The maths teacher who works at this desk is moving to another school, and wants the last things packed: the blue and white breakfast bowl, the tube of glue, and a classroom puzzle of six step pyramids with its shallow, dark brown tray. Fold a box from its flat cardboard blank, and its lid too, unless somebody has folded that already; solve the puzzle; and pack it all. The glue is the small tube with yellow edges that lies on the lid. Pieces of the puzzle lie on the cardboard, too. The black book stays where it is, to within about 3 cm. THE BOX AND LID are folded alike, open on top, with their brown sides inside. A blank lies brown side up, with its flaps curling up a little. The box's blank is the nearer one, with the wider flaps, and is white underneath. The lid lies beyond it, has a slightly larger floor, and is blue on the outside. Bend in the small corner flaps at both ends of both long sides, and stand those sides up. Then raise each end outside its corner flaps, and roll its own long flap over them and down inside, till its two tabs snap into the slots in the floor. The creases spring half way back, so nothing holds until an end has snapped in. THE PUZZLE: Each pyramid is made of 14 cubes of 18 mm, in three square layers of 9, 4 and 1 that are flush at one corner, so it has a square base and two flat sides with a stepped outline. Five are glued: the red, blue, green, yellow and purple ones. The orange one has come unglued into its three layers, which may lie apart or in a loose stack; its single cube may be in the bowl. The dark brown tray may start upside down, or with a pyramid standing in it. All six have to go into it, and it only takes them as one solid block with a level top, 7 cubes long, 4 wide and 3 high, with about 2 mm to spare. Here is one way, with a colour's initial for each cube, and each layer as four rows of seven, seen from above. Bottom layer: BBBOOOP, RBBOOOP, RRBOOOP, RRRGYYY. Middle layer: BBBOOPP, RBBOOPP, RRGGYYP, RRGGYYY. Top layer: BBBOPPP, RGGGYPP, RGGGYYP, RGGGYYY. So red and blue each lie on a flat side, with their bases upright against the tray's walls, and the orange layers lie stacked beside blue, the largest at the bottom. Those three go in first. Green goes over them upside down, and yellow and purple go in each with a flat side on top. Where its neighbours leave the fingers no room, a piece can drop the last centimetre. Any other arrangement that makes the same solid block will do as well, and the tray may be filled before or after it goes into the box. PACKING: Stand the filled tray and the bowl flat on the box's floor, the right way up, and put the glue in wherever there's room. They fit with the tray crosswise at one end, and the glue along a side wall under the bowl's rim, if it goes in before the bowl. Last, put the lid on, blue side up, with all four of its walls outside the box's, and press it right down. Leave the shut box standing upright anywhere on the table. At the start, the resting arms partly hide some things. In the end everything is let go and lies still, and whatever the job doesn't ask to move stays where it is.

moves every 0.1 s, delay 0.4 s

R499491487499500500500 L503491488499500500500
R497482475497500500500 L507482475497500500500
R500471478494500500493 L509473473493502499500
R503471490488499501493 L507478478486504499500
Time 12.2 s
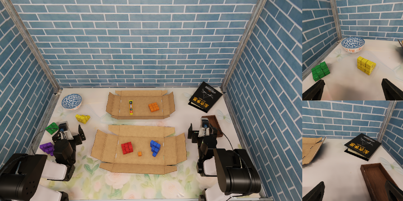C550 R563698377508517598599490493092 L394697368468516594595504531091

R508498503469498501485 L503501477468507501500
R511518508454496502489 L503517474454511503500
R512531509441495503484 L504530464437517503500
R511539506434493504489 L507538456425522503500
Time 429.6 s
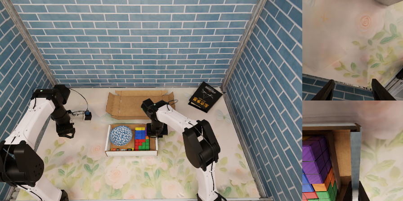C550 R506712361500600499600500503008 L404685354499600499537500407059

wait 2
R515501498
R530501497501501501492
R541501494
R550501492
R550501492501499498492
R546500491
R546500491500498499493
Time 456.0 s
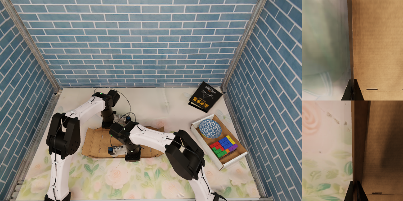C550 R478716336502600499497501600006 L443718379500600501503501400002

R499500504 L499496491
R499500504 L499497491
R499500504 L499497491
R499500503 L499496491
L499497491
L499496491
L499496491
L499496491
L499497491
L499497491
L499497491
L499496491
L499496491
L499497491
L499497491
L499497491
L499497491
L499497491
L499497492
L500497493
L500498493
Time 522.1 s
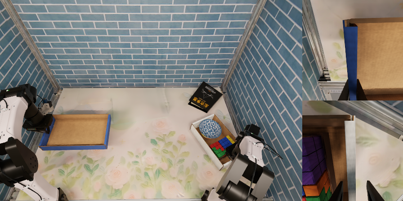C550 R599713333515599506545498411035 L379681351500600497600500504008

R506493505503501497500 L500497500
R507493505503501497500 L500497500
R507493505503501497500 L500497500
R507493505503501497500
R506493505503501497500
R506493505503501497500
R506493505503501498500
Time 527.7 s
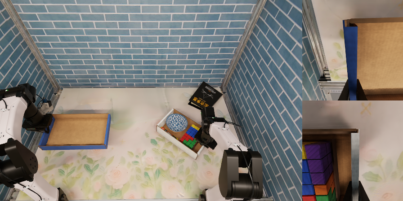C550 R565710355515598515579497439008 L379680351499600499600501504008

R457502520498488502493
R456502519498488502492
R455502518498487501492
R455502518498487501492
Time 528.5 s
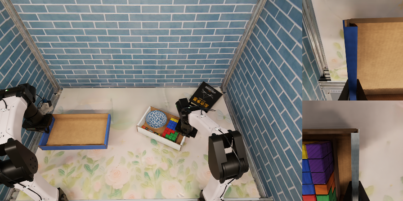C550 R542710369512598518591497458008 L379680351499600499600501504008

R453502517498484502492
R452503517498484502492
R451503516497484502492
R451503515497484502492
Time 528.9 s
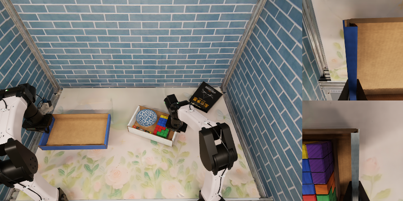C550 R530710376510598519595497468008 L379680351499600499600501504008

R451503514497484502492
R451503513497484502492
R451504512497484502493
R451504512497484502492
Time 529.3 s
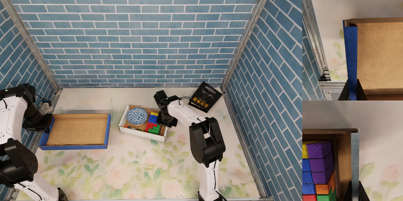C550 R518710383507598520598497479008 L379680351499600499600501504008

R451504511496484502492
R452504511496484501492
R464504503496487501492
R477505495496491501492
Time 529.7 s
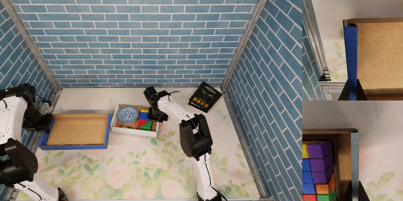C550 R505710390505598521599498490008 L379680351499600499600501504008

R490504493497494501492
R494503498499496501493
R494502498499496501492
R494503497498496501492
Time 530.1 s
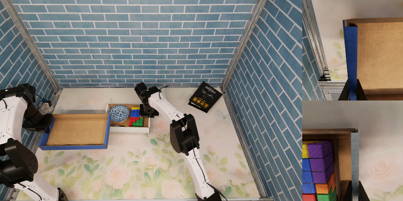C550 R495711395501598521600499499008 L379680351499600499600501504008

R494503497498496501493
R494503497498496501492
R494503497498496501492
R494503497498496501492
R495503497498496501492
R495502497498497501492
R496502497498497501492
R495502496499497501492
R495503496
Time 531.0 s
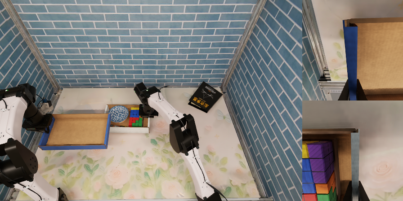C550 R495711395501598521600499500008 L380680351499600499600501504008

R496503496
R496503496
R496503496
R496503496
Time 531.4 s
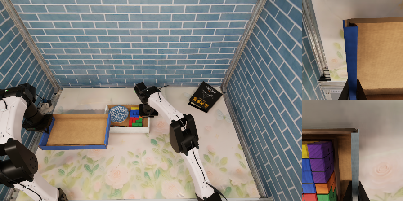C550 R495711395501598521600499501008 L380680351499600499600501504008

R496503496
R496503496
R496503496
R497502496
R497501495
R497501495
R497500496
R497500495
R497500495
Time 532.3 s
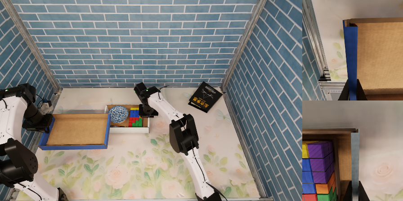C550 R495711395500598521600499501008 L379680351499600499600501504008

R497500495
R498500495498499500527
R497500495498499500527
R498500496499500500521
R500499498
hold
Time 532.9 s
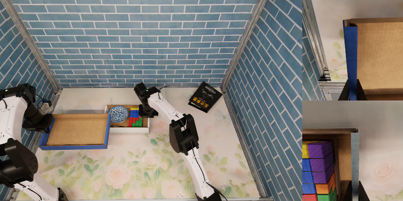C550 R494711395500598521600500502014 L380680351499600499600501504008

R502500499
R501501497500502498500
R501502496499501497500
R503503498500502497500
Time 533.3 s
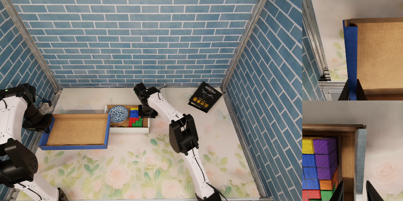C550 R493711394498598519600501504034 L380680351499600499600501504008

R506503501501502497500
R506485499501503497500
R506467496501503497500
R506444494504503499500
R506435491507503501500
R512445479502501502500
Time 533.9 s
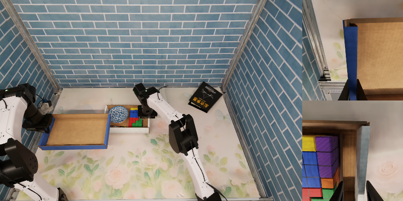C550 R493711394498598519600501505034 L380680351499600499600501504008

R516448472499499504500
R517447465504495517515 L525499517508503494492
R518450459509491527515 L551498534516506489492
R516450455515487537518 L571496547522508484492
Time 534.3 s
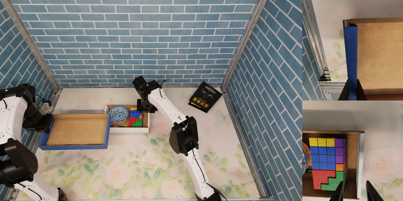C550 R492695392495597524600504506034 L380680351499600499600501504008

R505439467524486546511 L577495550524508481492
R495439470527483549517 L574492553525506479492
R491442467526481549512 L573491555525505478492
R492442464525481549517 L574492558526506478492
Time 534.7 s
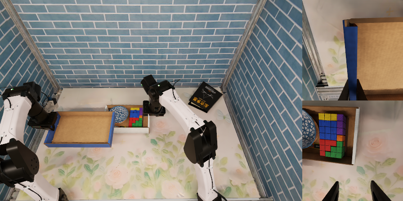C550 R500683378481596522598517511050 L388680356504600506600496498008

R494440461524481549512 L575492559526506478492
R492452474518485536507 L575492561526506478492
R489464488512489523500 L575491563526506477492
R489478500506493512500 L552494549520504483492
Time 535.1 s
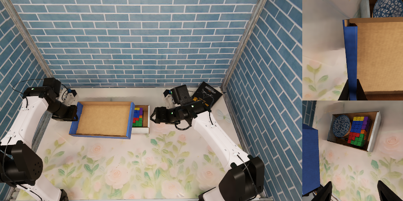C550 R505667361434567535575558531074 L414679372526593527596478483008

R494492503501496507500 L529497533513501488492
R496495505500498504500 L507491521509499493492
R496495508501499503500 L498485516508498496492
R497495508 L496488512506499497492
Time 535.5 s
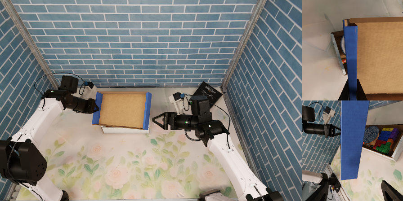C550 R505656355416541535554569548080 L434677384542581541590468471008

R498493507 L497489511506499498492
R498492506 L499489510506499498492
R499492506 L500490510505500498492
R499492506 L500490510506500498492
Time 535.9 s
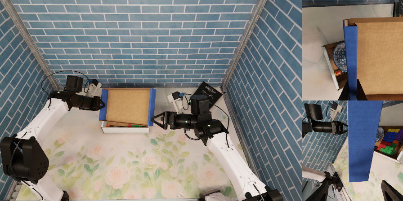C550 R503655355414539533551571549080 L438677389547575546588465468008

R499492506 L500490510506500498492
R499493506 L500491509505499498492
R499493506 L500491509505499498492
R499494506 L500491509505499498492
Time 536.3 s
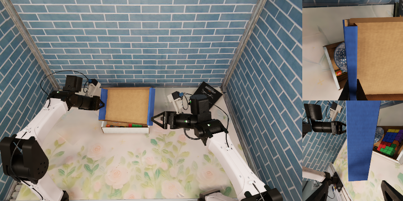C550 R503655355414539533551571550080 L437676389547575546588465468008

R499494506 L500491509505500498492
R499494506 L500491509505500498492
R499494506 L500492508505500498492
R499494506 L500492508504500498492
R499494505 L500492508504500498492
R499495503 L499493507504499498492
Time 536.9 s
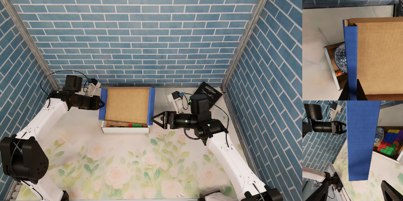C550 R503655355414539533550571550080 L437676389547575547588465468008

R499497501 L499494507504499499492
L499494507504499499492
L499494506503499499492
L499495506503499499492
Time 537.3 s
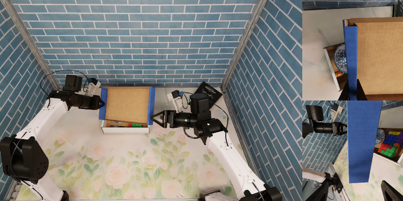C550 R503654356413537533549570551080 L438675390547574547588465467008

L499495506503499499492
L499494506503499499492
L499495506503499499492
L499495506503499499492
L499495506503500499492
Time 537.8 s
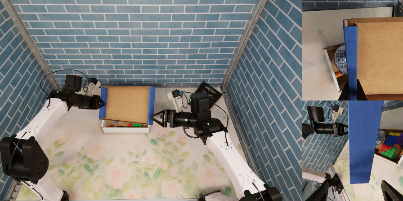C550 R503653356413536533549571551080 L438675390547574548588465467008

L499495506503499499492
R496509501499500500500 L499494506503499499492
R492519501498500501500 L499495506503499499492
R490525504 L499495506503499499492
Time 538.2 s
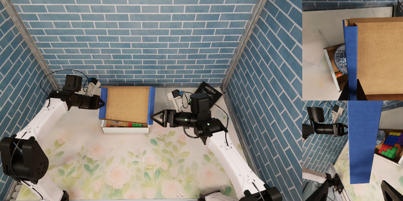C550 R503653356413536533549571550080 L438675390547574548588465467008

R489530505496501500500 L499495506503500499492
R488523508497502499500 L499494506503499499492
R488517508 L499495506503499499492
R487514507 L499495506503499499492
R488515507 L499495506503499499492
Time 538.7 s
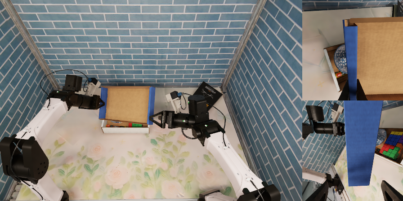C550 R500658357412536532547573550080 L438675390547574548588465467008

R488515507 L499495506503500499492
R489515508499502498500 L499495506503499499492
R493514506499502498500 L499495506503500499492
R497511504499502498500 L499495505503500499492
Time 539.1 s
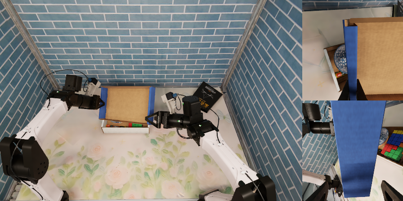C550 R496660359412535532547573550080 L438675390547574548588465467008

R501504502501502499500 L499495505503500499492
R502499501 L499495505
R502500501 L499495505
R502500501 L499495505
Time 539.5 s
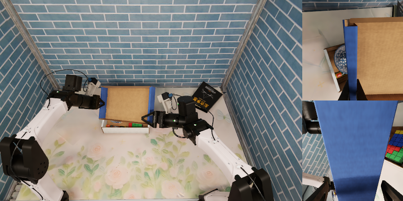C550 R493662360412535532547573550080 L438675390547574548588465467008

R502500501 L499495505
R502500501 L500496504
R502500501 L500496503
R502500501 L500496503
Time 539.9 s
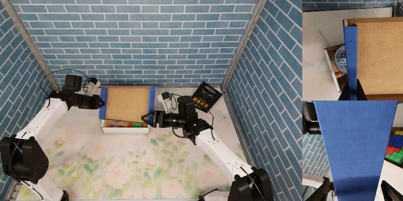C550 R493661360412535532547573550080 L437675390547574548588465467008

R502500501 L501497503
L501497503
L500497503
L500497503
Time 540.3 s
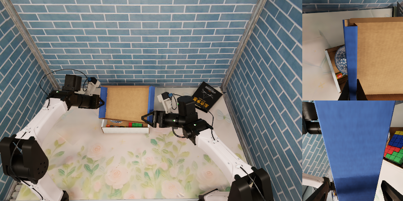C550 R493661360412535532547573550080 L437675391547573549588465467008

L500497502
L500497502
L500497502
L500497502
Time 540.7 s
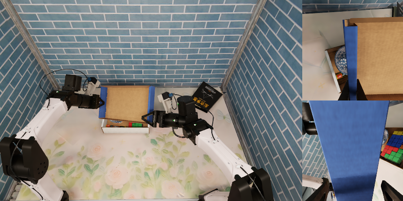C550 R493662361413536533549572549080 L437675391547573549588465467008

L500497502
L501497502
L501498502
hold
hold
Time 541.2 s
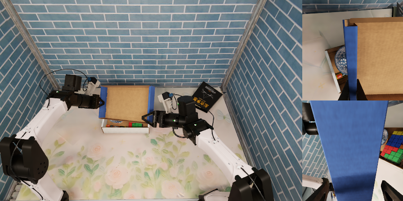C550 R493662361413536533549572549080 L437674391548573549588465467008

hold
hold
R500500500501499500491
R500500500501499500491
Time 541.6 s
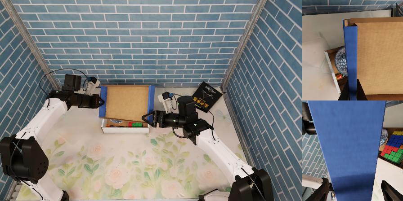C550 R493662361413536533549572549080 L437674391548572550588465466008

R500500500500500500482
R499500499500500501482
R499500499500500501482
R500500500500500501482
R500501500500500501482
R500501500499500501482
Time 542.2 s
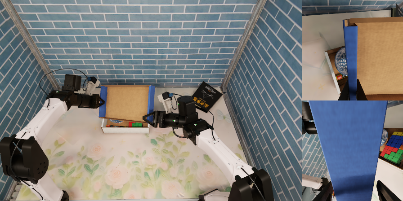C550 R493662361413536533549572550058 L437674391548572550587465466008

R499502500499500501482
R499502500499500501491
R499502500499500501491
R500502500499500501491
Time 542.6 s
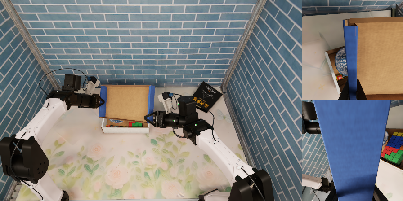C550 R493661360413536533549571551043 L437674391548572550587465466008

hold
hold
hold
R499502500
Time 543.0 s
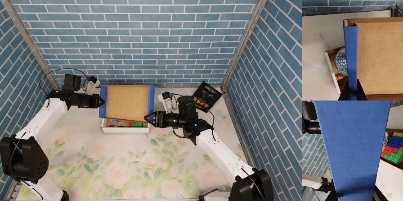C550 R493661360413536533549571551043 L437674391548572550587465466008

R499502500
hold
R499502500
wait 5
L500500499499500500538
L500500499499500500538
L500501499499499500527
R500502499 L499504498
R500502500 L498505498
